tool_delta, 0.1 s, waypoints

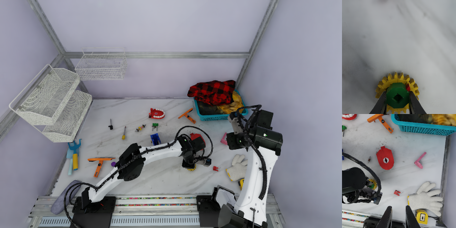R 271 592 322, -9 87 49, 98 0 18, 18. L 125 855 299, 27 96 -6, -24 0 -97, 28. Camera 883, 0 79 62, 100 -1 0

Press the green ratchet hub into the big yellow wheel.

R500499500501500500499 L487498503497498504472
